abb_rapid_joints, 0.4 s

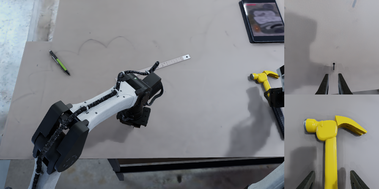R joints -36 116 73 -20 -23 -38, 412 -513 36, 57 7 -82, 14 -99 1, 57. L joints -43 125 97 -66 2 -28, 285 23 35, -9 3 -100, -26 -97 0, 16. Camera -4 4 874, 44 -1 -90, 0 -100 2
T_ROB_R: MoveAbsJ [-35.6,115.7,72.7,-19.9,-23.1,-38.1], vmax, fine, tool0;
T_ROB_R: g_MoveTo 57.4;
T_ROB_L: MoveAbsJ [-43.1,125.1,96.9,-66.3,2.2,-28.0], vmax, fine, tool0;
T_ROB_L: g_MoveTo 16.1;

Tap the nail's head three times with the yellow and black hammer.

T_ROB_R: MoveAbsJ [-35.5,117.6,72.8,-19.8,-22.9,-37.9], vmax, fine, tool0;
T_ROB_R: g_MoveTo 57.7;
T_ROB_L: MoveAbsJ [-43.2,126.0,96.0,-64.3,2.2,-27.6], vmax, fine, tool0;
T_ROB_L: g_MoveTo 15.0;
